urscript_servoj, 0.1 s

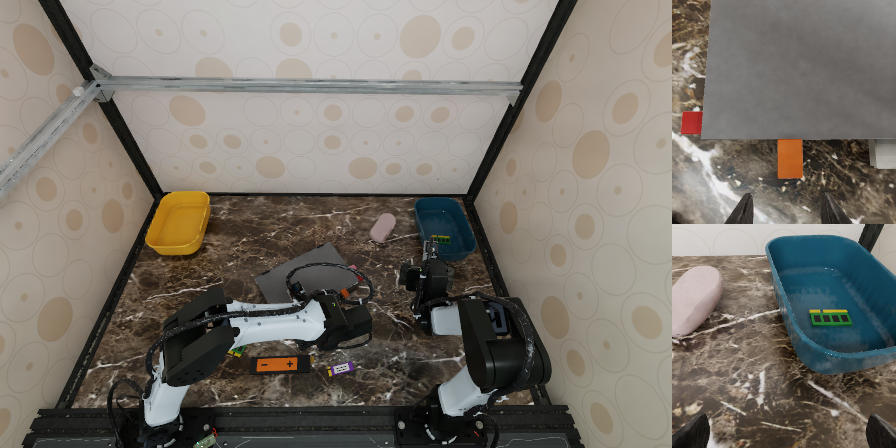R joints 3 90 23 40 14 1, 385 -328 83, 87 -20 -44, -18 -98 9, 93. L joints -68 119 84 -62 -36 -101, 225 8 60, 50 31 -81, 52 -85 0, 39. Camera -129 -50 875, 65 -2 -76, -1 -100 2
servoj([0.0524, 1.5685, 0.4022, 0.7045, 0.2520, 0.0145]) # right
rq_move(0) # right
servoj([-1.1906, 2.0796, 1.4748, -1.0874, -0.6200, -1.7695]) # left
rq_move(149) # left

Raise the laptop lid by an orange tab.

servoj([-1.1471, 2.1091, 1.4042, -0.9571, -0.6248, -1.7264]) # left
rq_move(162) # left
